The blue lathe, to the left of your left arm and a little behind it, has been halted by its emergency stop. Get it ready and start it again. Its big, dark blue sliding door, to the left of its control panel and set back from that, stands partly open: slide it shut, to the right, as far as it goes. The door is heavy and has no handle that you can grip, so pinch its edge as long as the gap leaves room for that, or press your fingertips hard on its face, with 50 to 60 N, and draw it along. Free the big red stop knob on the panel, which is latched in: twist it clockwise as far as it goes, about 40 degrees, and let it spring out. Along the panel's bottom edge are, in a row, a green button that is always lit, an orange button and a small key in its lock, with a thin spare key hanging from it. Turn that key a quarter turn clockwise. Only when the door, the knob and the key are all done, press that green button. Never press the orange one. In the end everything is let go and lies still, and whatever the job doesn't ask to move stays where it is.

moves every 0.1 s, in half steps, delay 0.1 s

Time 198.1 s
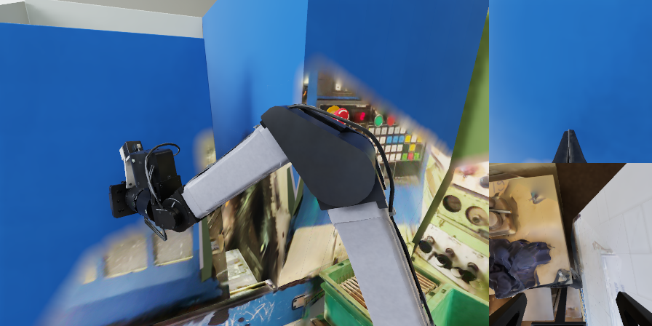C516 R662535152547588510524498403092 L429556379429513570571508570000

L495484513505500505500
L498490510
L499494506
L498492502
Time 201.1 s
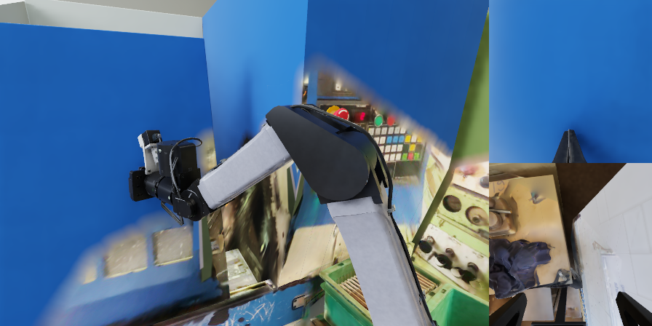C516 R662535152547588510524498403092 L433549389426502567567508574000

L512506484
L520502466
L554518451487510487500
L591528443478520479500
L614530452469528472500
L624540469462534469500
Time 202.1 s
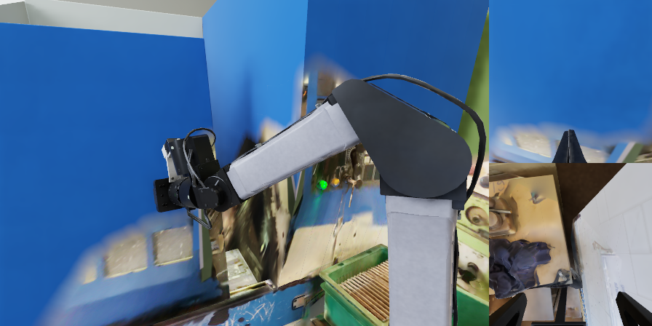C516 R662535152547588510524498403092 L455561383443534575581507558000

L632594487454538459500
L611566482464530467500
L576532482478522481500
L553506485488516489500
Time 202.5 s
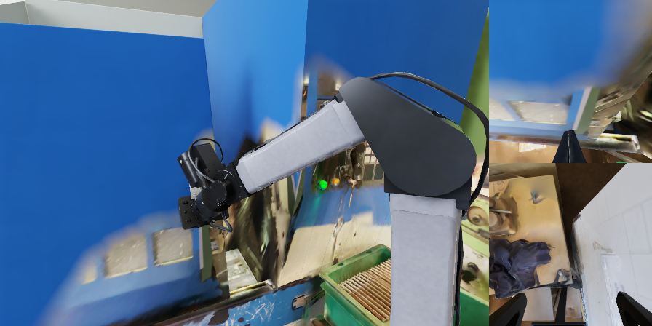C516 R662535152547588510524498403092 L470576383464560571589500545000

L536488488497512495500
L529482490498510498500
L526478494500510500500
L526476494500508500500
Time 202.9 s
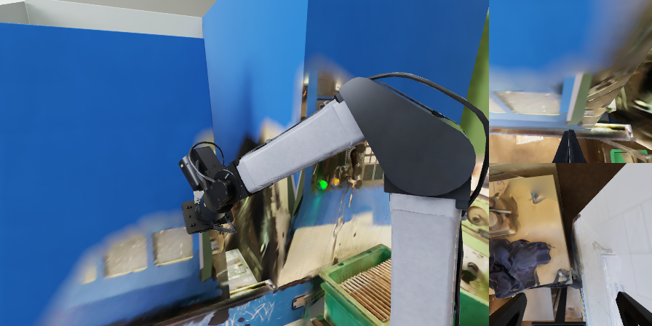C516 R662535152547588510524498403092 L473579382468564570590499543000

L520478494502508500500
L515488497
L509502498
L504510499
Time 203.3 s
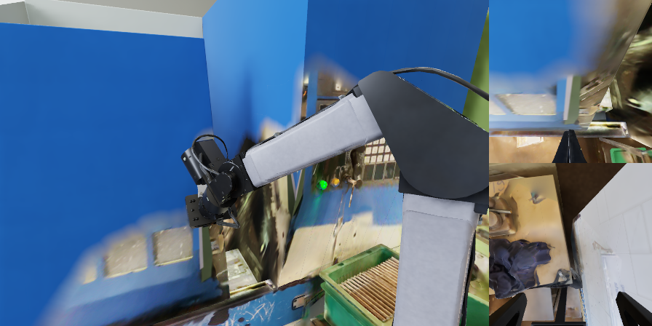C516 R662535152547588510524498403092 L476575382469562572592499540000

L500508498
L500506498
L498506500
L498506500
L498506500
L498506500
L498506500
L498506500
L498506500
L498506500
L500506500
L499496506508504502500
L499488512518512502500
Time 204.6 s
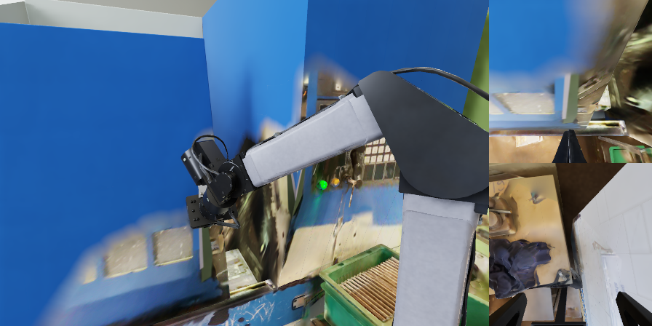C516 R662535152547588510524498403092 L476575382470563572592499539000

L501472525534524506500
L502458535548534507500
L497446538557540511500
L498442543563544512500
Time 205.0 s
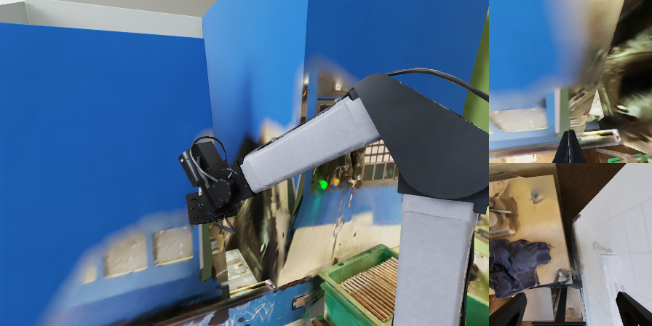C516 R662535152547588510524498403092 L477571385478551583596495528000

L504436546567548511500
L506430546569548512500
L503432552561544510500
L498436555553538510500
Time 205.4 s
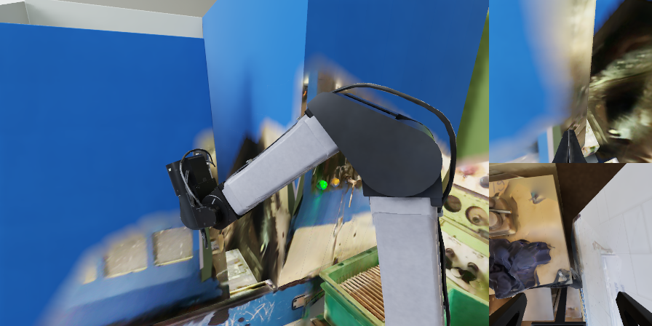C516 R662535152547588510524498403092 L476565393496522597600493506000

L489440555539526509500
L484440554530516511500
L490450535519508508500
L499468524511506505500
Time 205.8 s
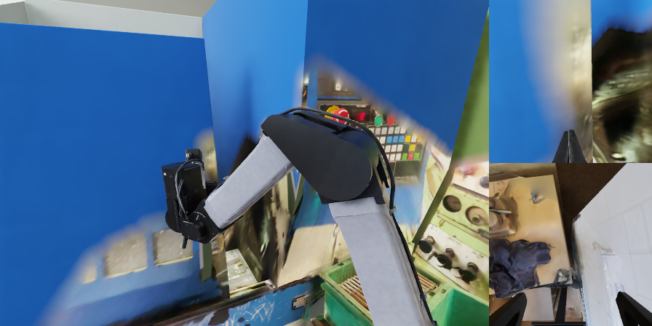C516 R662535152547588510524498403092 L473560400507505600600496494000

L499486512506504501500
L496494509
L494494509
L494496509
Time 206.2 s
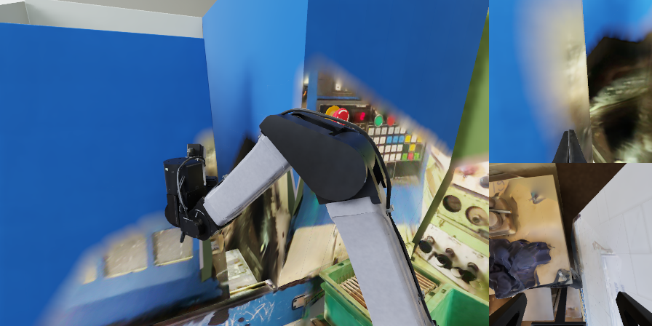C516 R662535152547588510524498403092 L474558401509502600600498491000

L496496507
L499498506
hold
hold
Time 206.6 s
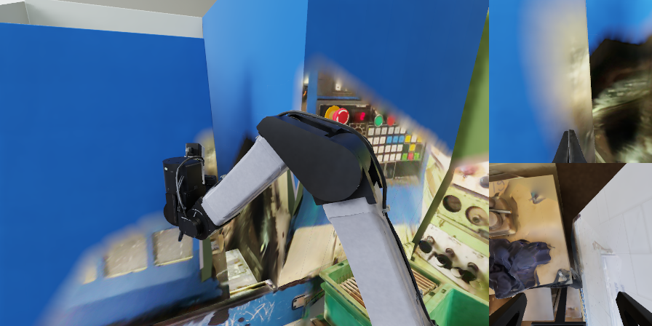C516 R662535152547588510524498403092 L473557402509501600600498491000

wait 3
L498506508
L498510516
L498510518
L494506515
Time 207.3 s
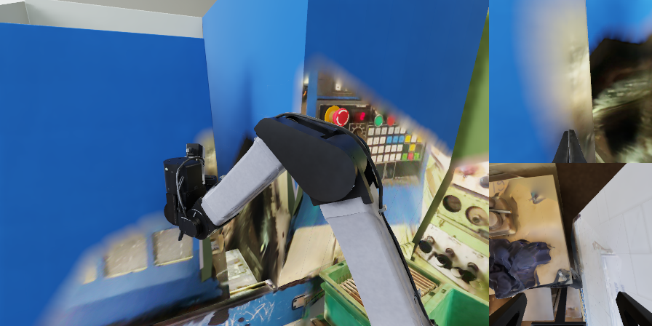C516 R662535152547588510524498403092 L474558403510501599599498490000

L490508518498492498500
L483510523498488498500
L476518533497478495500
L467524546495470493500
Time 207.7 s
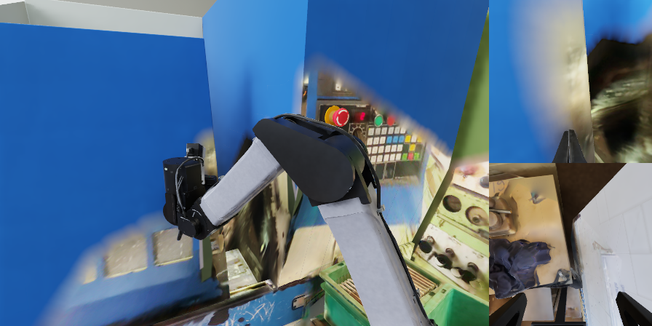C516 R662535152547588510524498403092 L474558403512500599599498488000

L471532565494464492500
L473540582492460492500
L490546598490464491500
L509550613490468491500
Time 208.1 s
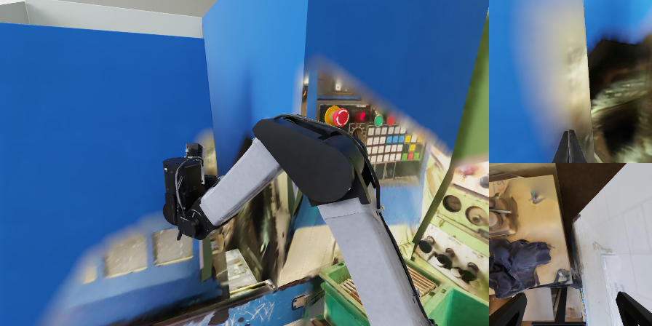C516 R662535152547588510524498403092 L474558403512500599599497488000

L526550621488474491500
L544552629488480491500
L545552627488480491500
L545552627488480489500
L500500500500500500500
L500500500500500500500
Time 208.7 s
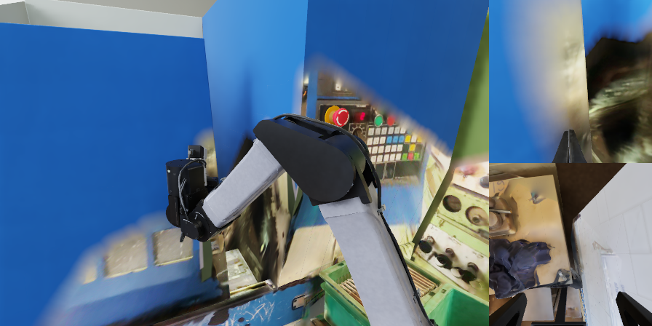C516 R662535152547588510524498403092 L475559403512501599599497488000

L498496528
L506492536
L498502516
L484510500497490495500
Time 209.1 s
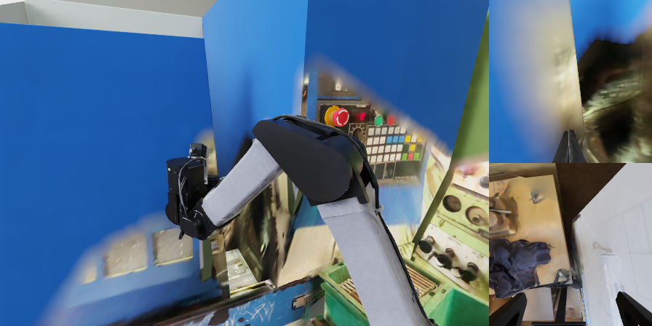C516 R662535152547588510524498403092 L476558404516499599599499484000

L484510500497492495500
L492506482494484490500
L498502463491478484500
L511496433486466470540
L525478409484458462540
L525460426483452457540
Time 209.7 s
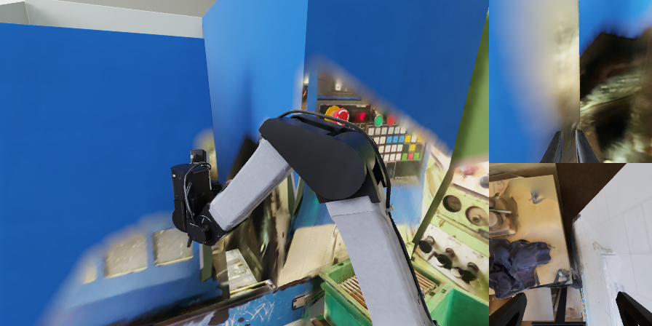C516 R662535152547588510524498403092 L479561400508504600599488493027

L510462447484446455531
L500488471479442448522
L502518482475442439507
L509528490472442436500
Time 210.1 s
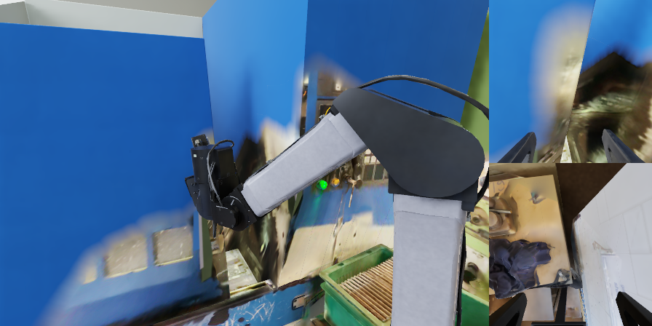C516 R662535152547588510524498403092 L481553394485510598594470517069

L507526485473440436500
L504518481473438438500
L501504480476438443500
L499490479477438448500
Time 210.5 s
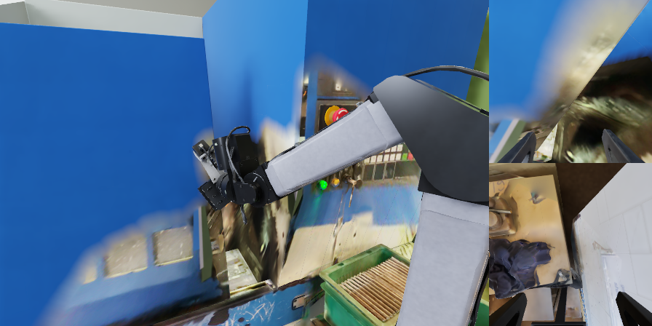C516 R662535152547588510524498403092 L484558396468532589573448544069

L501486476479438448500
L504490472477438448500
L509494469477438448500
L503506480478446454500
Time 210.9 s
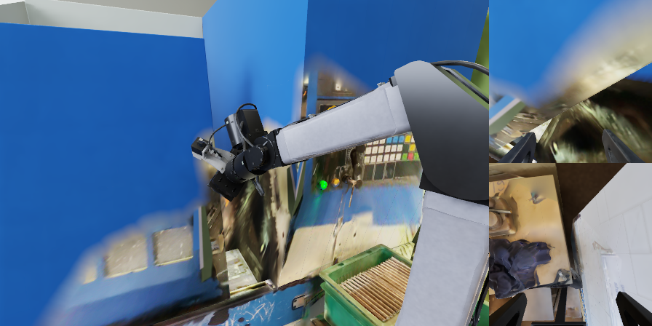C516 R662535152547588510524498403092 L485555397457549575544438565069

L497524493479454458500
L489546504478466468500
L490548510482478480500
L494530499488486489500
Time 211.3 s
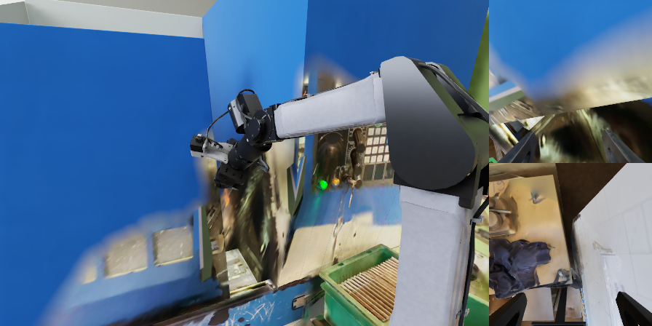C516 R662535152547588510524498403092 L485556401454562563519438576069

L496510491493492496500
L499496487496494499500
L498490489
L498492489
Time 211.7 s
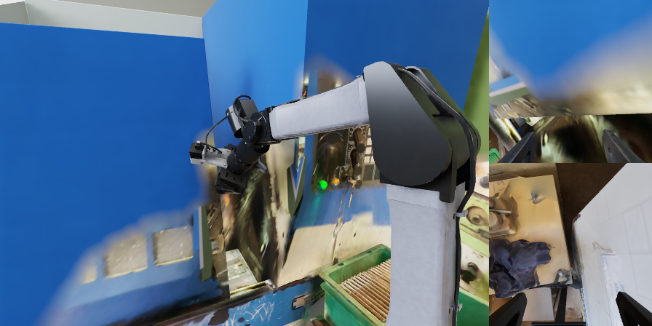C516 R662535152547588510524498403092 L484559401454566559514439578069

L498494489
L500494492
L499492494
L499490496
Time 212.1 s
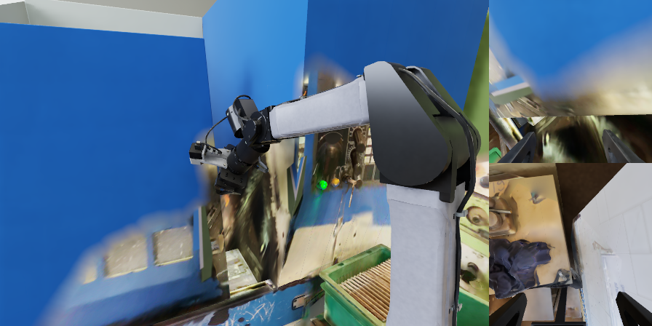C516 R662535152547588510524498403092 L484559400453567558513441579069

L500490498
L500490498
L500492500
L500492500
L500492500
L500492500
L500492500
L500492500
L500492500
L500492500
L500494498
L500494498
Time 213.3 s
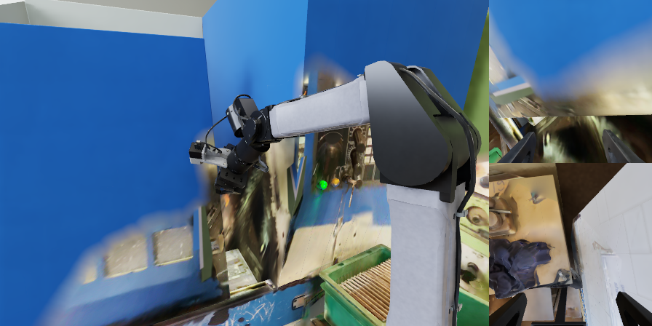C516 R662535152547588510524498403092 L484559400453567557513441580069

hold
hold
hold
hold
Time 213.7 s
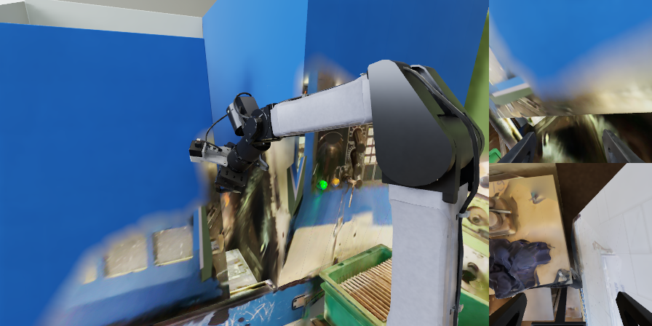C516 R662535152547588510524498403092 L484558400453566558513440579069

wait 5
L499504514503502503500
L497504530506506508500
L495506540506506508500
L492512545505506507500
L491520547501506504500
L487528548
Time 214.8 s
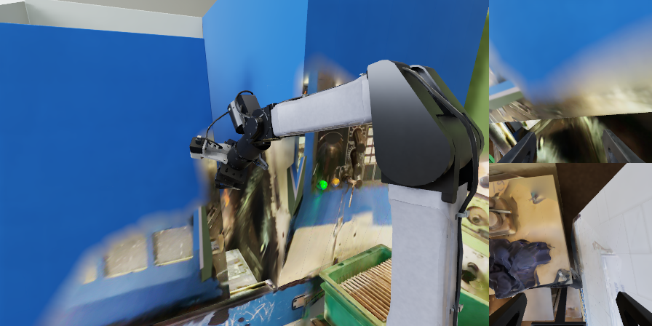C516 R662535152547588510524498403092 L483556403452563561515438577069

L489528539
L493526529
L495522523
L497520522
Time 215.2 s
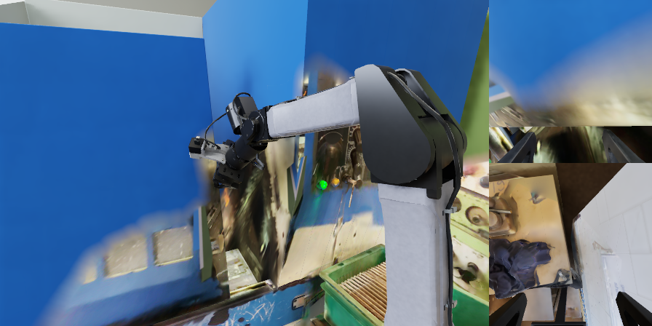C516 R662535152547588510524498403092 L482556406452563561516437576069

L497522522
L498524516
L498516510
L497504503
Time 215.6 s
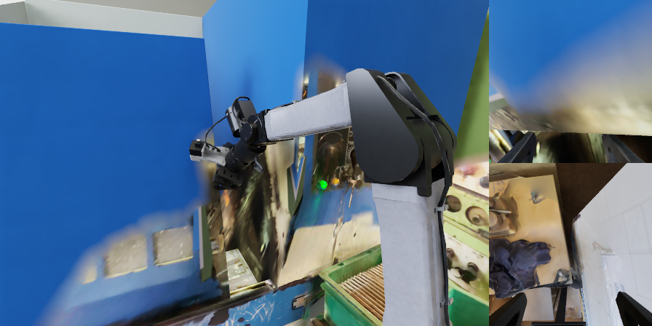C516 R662535152547588510524498403092 L482559408453563561517438577069

hold
hold
hold
hold
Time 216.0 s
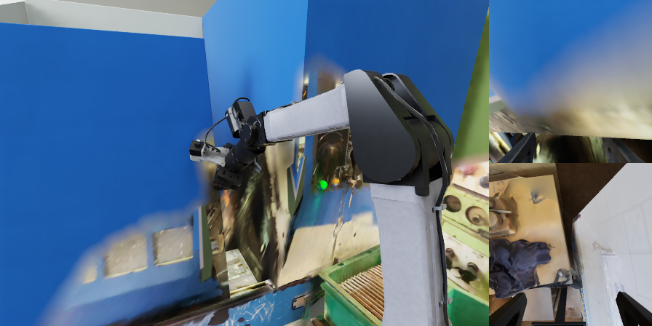C516 R662535152547588510524498403092 L482559408452563562518438577069

hold
L497502503
L496502509
L495504513
L495506513
L503508515500502498500
L508508520501504496500
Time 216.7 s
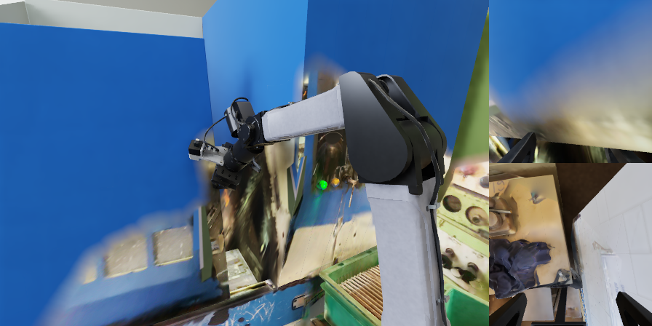C516 R662535152547588510524498403092 L481559410452562562518438576069

L526510539508514494500
L545512562512524491500
L565514583517532489500
L587516602522542485500
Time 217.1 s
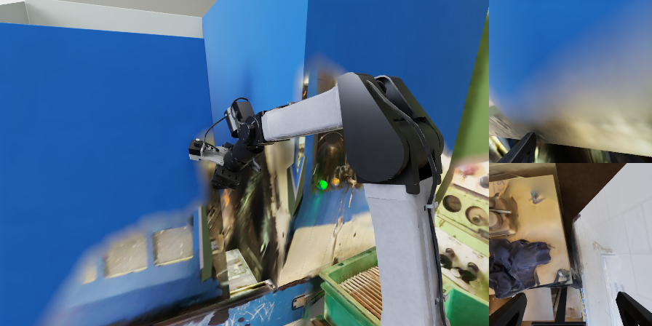C516 R662535152547588510524498403092 L481559411452563561518439577069

L604518610525548481500
L623518618526556477500
L638518624528560476500
L653518629529566472500
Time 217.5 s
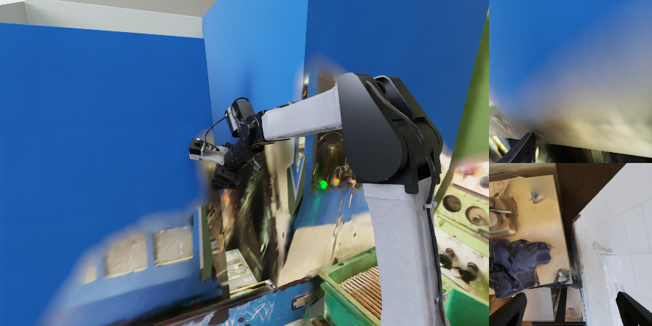C516 R662535152547588510524498403092 L481559411451563560518440578070

L669518633530570468500
L682518636530574466500
L684518636530574466500
L686518637531576464500
L684518636531576464500
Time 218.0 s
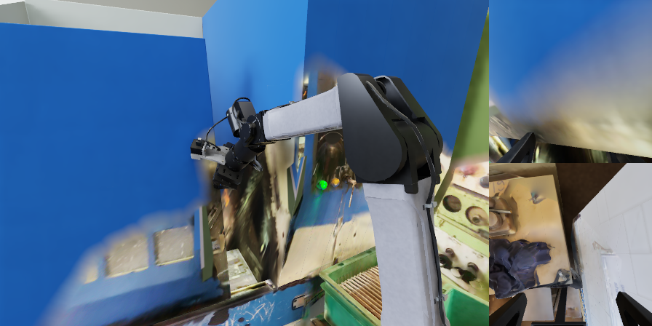C516 R662535152547588510524498403092 L482560411451563560518440578070

L681518634533574464500
L677518633533574464500
L673518632533572464500
L670518629533570464500
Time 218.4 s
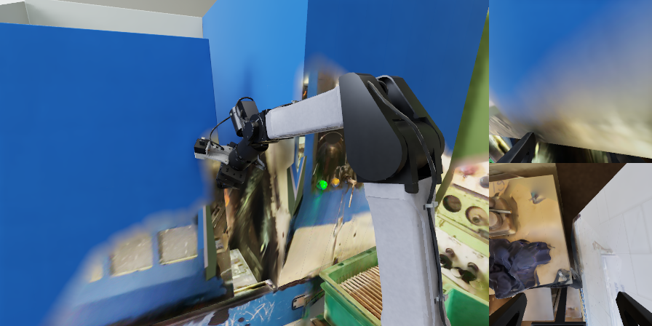C516 R662535152547588510524498403092 L484560412452564560519441578070

L666516628533570464500
L645516621534562469500
L621516616533556473500
L592514599529544480500
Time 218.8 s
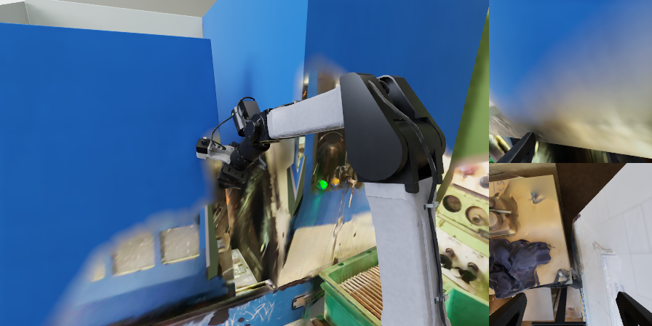C516 R662535152547588510524498403092 L485560412453564560520441578070

L565514585526534485500
L538510560521520490500
L510506535515508495500
L498504516511502496500
L490502500509496498500
L489502493507494497500
L491500486507494497500
L494498482507494497500
L499498479507496497500
L500498482505496497500
L502498482505496497500
L502496484505496497500
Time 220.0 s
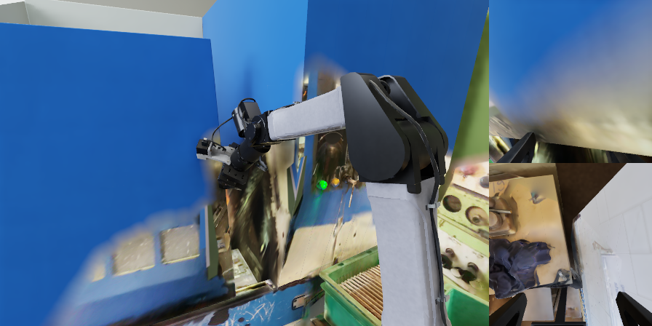C516 R662535152547588510524498403092 L485560412453563561520440578070

L500496484505496497500
L500496484503496497500
L500496482505496497500
L502494484503496497500
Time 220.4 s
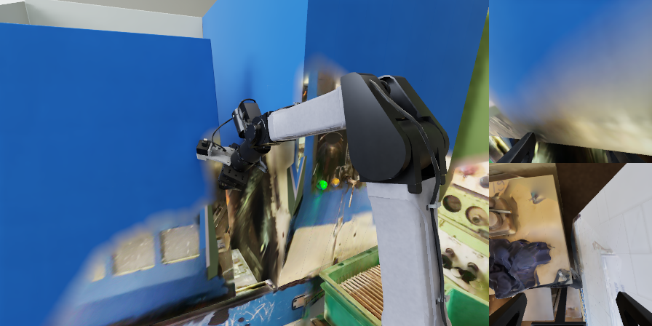C516 R662535152547588510524498403092 L485561412453563561520440578070

L501488488
L497484493
L497490495
L498496498
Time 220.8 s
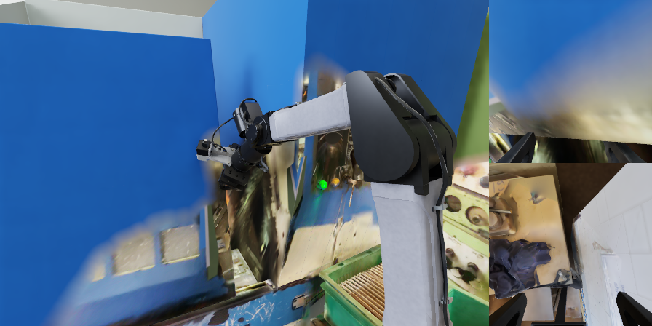C516 R662535152547588510524498403092 L486560411452563561518439577070

hold
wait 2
L503502495504508501500
L506500491508516502500
L509500486514528503500
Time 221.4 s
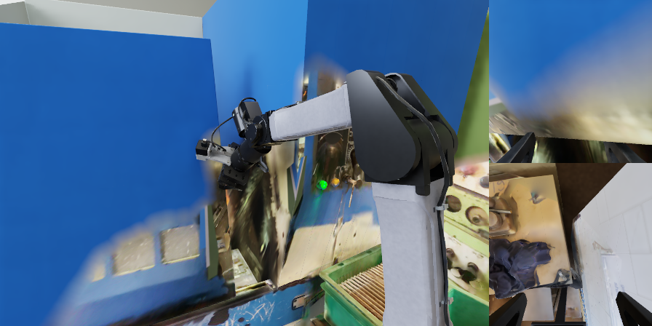C516 R662535152547588510524498403092 L485559410453563562518438576070

L511498486519540506500
L511496498523548509500
L514492511526552512500
L515488522524548512500
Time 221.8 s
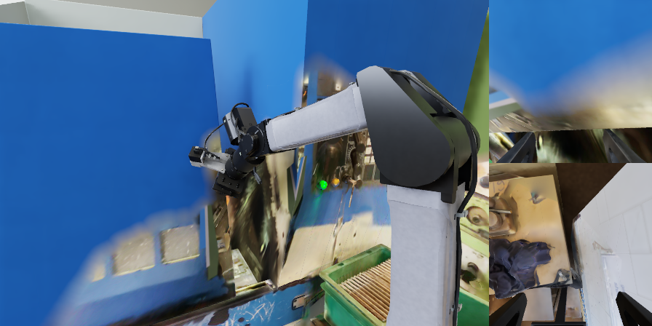C516 R662535152547588510524498403092 L484561405461559571526433569070

L520488521522542511500
L518486520516532510500
L515494516512522509500
L513498513506516508500
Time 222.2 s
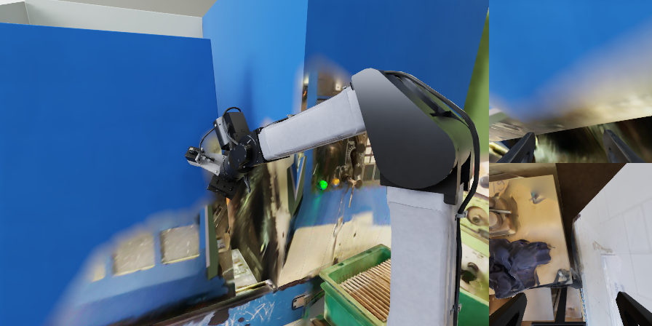C516 R662535152547588510524498403092 L485559406472551581537428558070

L510504509505512507500
L507504506503510507500
L507506506503508507500
L505506505501506504500
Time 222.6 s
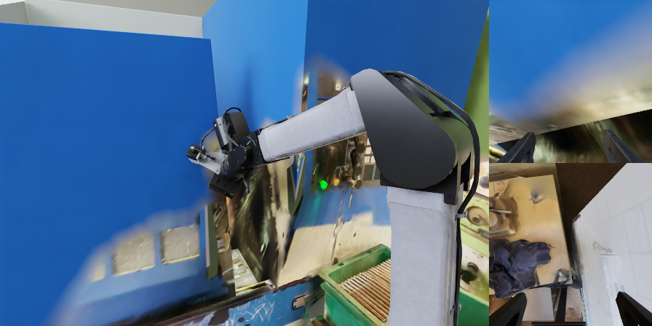C516 R662535152547588510524498403092 L486559407474549583540427555070

L502504502
hold
L500504502
L500504500
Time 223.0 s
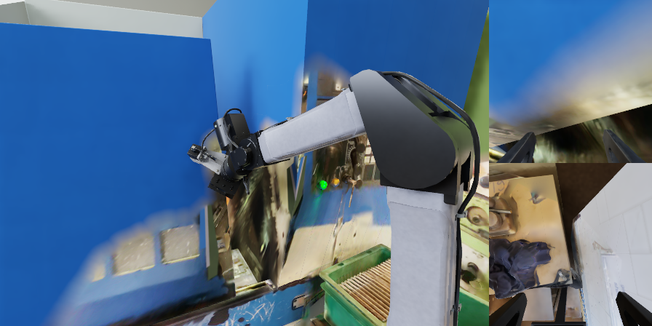C516 R662535152547588510524498403092 L487559408475548584543427554070

L500506500
L500506500
L500506500
L500506500
L500506500
L500506500
L499502504
L496500509
L495502513
L494502517
L502502527500504500500
L508500537504508501500
L525494551508516500500
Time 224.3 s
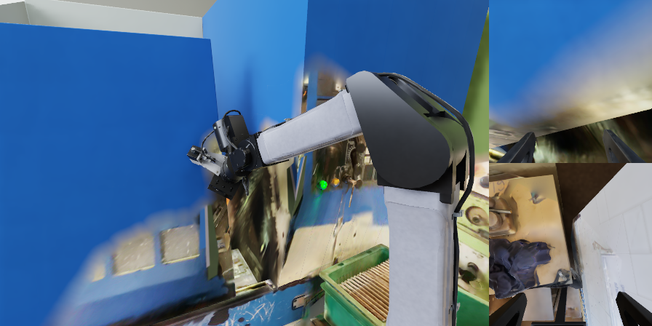C516 R662535152547588510524498403092 L486560408476549584543428554070

L546490566512524501500
L566484572515532499500
L500500500500500500500
L500500500500500500500
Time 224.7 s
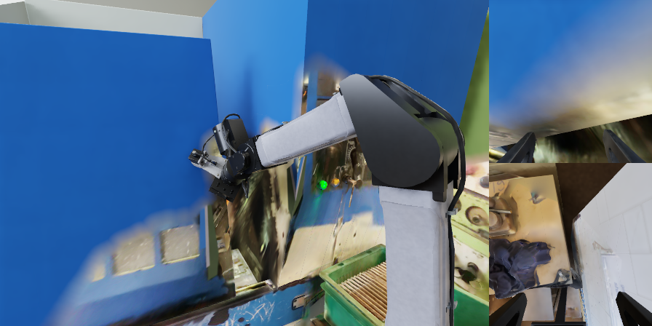C516 R662535152547588510524498403092 L487562409478549584543427554070

L503500503
L509500506
L509490486502500500500
L513480468502498502500
L517468455503496503500
L517446453506494508500
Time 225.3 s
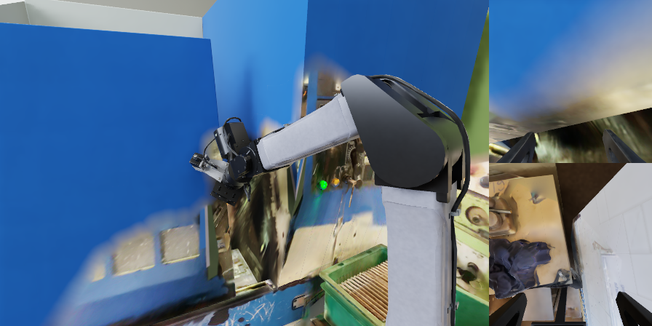C516 R662535152547588510524498403092 L489564407478551584542428555070

L504452474507496506500
L491474496503496505500
L483496512
L479500522
